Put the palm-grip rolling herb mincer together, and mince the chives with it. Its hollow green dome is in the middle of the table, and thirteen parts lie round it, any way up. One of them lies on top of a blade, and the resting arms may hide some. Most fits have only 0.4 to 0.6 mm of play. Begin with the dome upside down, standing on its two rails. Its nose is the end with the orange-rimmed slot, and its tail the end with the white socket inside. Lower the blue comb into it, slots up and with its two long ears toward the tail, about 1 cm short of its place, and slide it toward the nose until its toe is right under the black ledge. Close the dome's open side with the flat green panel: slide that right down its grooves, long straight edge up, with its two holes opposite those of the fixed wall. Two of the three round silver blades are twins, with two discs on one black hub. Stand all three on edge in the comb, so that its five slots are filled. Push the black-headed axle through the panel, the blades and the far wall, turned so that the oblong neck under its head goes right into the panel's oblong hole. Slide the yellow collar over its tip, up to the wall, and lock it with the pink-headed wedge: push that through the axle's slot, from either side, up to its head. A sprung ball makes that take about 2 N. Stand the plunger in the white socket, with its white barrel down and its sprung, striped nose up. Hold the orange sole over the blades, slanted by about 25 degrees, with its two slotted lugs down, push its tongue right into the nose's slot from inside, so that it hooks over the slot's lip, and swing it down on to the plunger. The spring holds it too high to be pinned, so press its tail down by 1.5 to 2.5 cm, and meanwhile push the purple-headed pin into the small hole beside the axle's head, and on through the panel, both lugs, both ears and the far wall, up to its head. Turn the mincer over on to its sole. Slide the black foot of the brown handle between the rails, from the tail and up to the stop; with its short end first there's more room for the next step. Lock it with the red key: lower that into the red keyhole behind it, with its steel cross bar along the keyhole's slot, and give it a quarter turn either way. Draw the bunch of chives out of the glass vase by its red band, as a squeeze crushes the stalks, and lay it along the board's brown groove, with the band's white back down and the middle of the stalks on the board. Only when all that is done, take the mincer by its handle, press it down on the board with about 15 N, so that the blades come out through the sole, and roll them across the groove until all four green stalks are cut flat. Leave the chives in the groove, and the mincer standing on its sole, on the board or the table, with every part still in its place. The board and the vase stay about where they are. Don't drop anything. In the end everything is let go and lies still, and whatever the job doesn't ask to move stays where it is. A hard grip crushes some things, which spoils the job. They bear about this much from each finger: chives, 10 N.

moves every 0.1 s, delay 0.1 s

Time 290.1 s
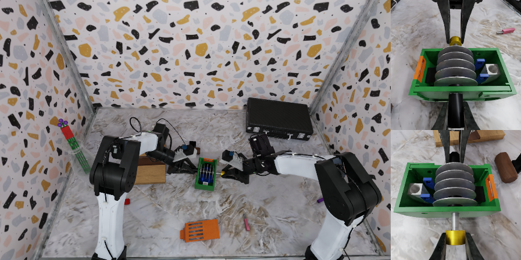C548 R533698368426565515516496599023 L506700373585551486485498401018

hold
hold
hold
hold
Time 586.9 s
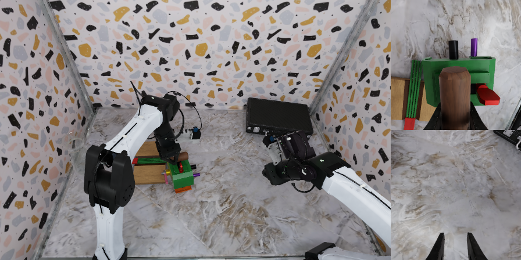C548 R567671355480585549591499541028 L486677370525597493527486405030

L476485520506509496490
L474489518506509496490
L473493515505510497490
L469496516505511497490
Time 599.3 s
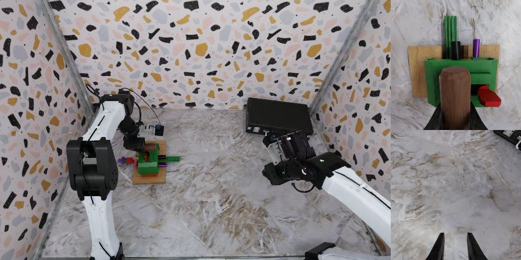C548 R567671355480585549591499541028 L455685387528596504506503400030

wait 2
L501502501
L503505501
L503505500501500501490
L503508499
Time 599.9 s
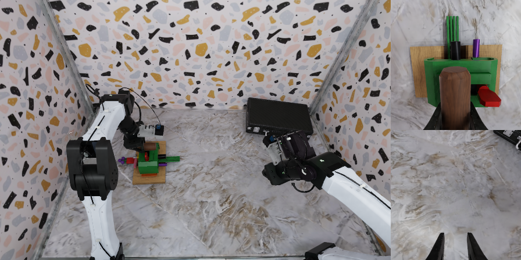C548 R567671355480585549591499541028 L455685389528596507506505400030

L502510495
L502510493497500502490
L502511494496500502490
L501510491495500502490
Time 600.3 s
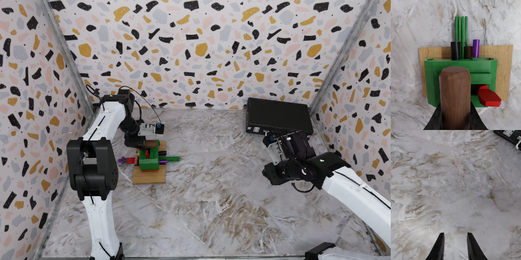C548 R567671355480585549591499541028 L455685392529595511506510401030

L502510489494500502490
L501510486493499502490
L501510486493499502490
L501510486493499502490
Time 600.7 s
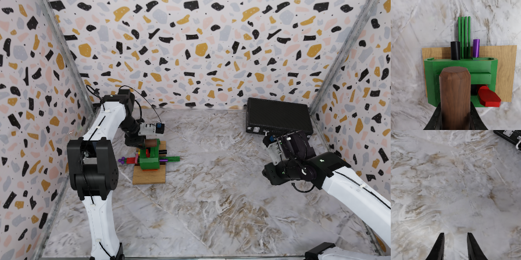C548 R567671355480585549591499541028 L455685393528595513506511401030

L501510486493499502490
L501510486493500502490
L501510487493500502490
L501510487493500502490
L501510487493500502490
L501510487493500502490
L501510487493500502490
L501510487493500502490
L501510487493500502490
L501510487493500502490
L501510487493500502490
L501510487493500502490
L501510487493500502490
L501510487493500502490
L501510487493500502490
L501510487493500502490
L500510487493500502490
L501510487493500502490
L501510487493500502490
L501510487493500502490
L501510487493500502490
L501510487493500502490
L501510487493500502490
L501510487493500502490
L501510487493500502490
L501510487493500502490
L501510487493500502490
L498507490494499502490
L496503494494499502490
L495500496494499502490
L495497499494499502490
L495490497494499502490
L495484496493499502490
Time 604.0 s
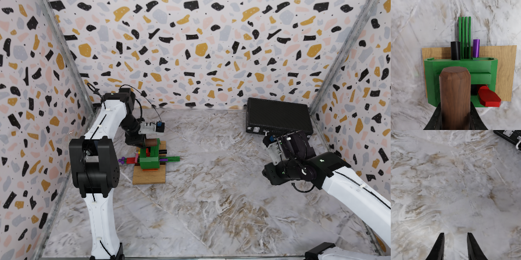C548 R567671355480585549591499541028 L455685394528595510506509401030

L496484487493499502490
L497485478493499502490
L497486471492499501490
L497487470492499502490
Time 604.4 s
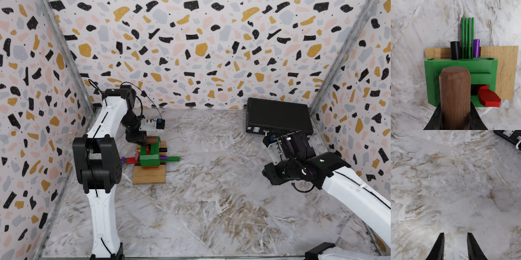C548 R567671355480585549591499541028 L455684396528596508506507400030

L497488469492499502490
L497489467492499501490
L497489467492499501490
L497491469491499501490
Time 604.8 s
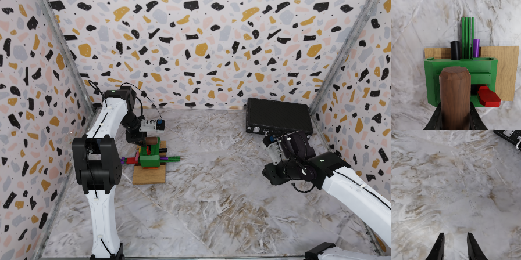C548 R567671355480585549591499541028 L455685395528595509506508400030

L497494472491499501490
L496497473491499501490
L496496473491499501490
L496496473491499502490
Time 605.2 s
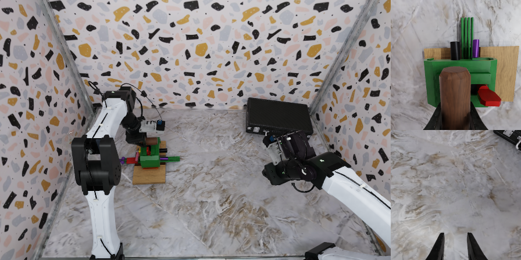C548 R567671355480585549591499541028 L455685395529595510506508401030

L496495473491499502490
L496496473490499502490
L496495472490499502490
L496496473490499502490
L496496474491499502490
L496496475491499502490
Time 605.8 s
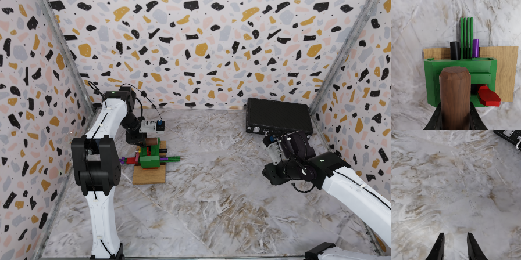C548 R567671355480585549591499541028 L455685395529595509506508400030

L496496477491499501490
L497497482493499501490
L497497486495500501490
L497497490496500501490
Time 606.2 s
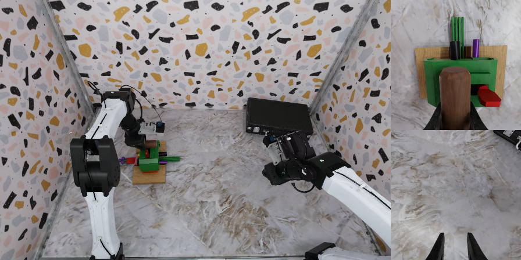C548 R567671355480585549591499541028 L455684391528596505506503400030

L498498494
L498498499
L499498503
L499498505
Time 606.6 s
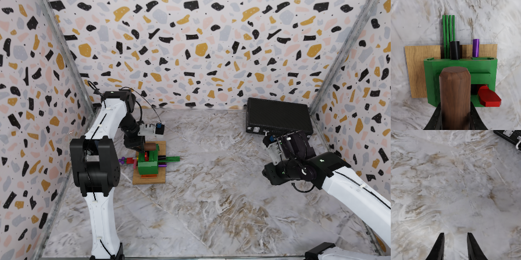C548 R567671355480585549591499541028 L455684387527596500506498400030

L500498505
L500498505
L500498505
L500498505
L500498504
L500498504
L500499504
L500499504
L500501504504500500490
L499503504505500500490
L499506503505500500490
L499508503504500500490
L500509503503500500490
